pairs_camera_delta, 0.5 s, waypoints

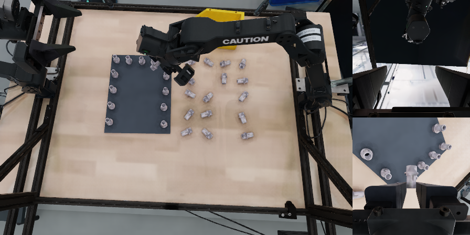R -54 -178 723, -36 -9 93, -71 -63 -33, 14. L -217 -182 472, 100 5 4, 4 -96 27, 80. Camera 768, 1 -28 -96

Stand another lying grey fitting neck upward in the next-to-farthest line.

R: position x=-43 y=+3 z=+11 rotation rx=+25.5 ry=+5.0 rz=-22.6 grip=-14 | L: position x=+0 y=+0 z=+0
